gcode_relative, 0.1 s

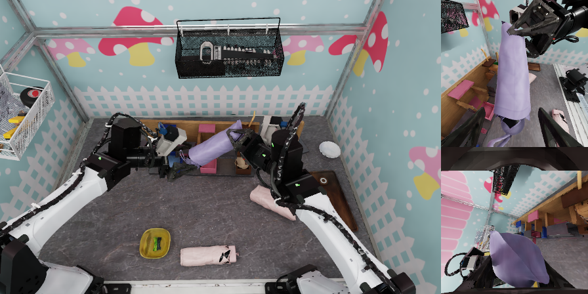R 344 -112 328, 75 63 -20, 11 -42 -90, 56. L 313 16 280, 24 -91 -34, -97 -25 0, 80. Camera -116 -70 882, 61 0 -79, -1 -100 0

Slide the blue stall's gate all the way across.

T1 G91 G1 X0.0 Y0.0 Z0.0 A0.0 B0.0 C0.0 S16.9
T2 G91 G1 X0.2 Y0.1 Z0.8 A0.0 B0.0 C0.0 S80.3
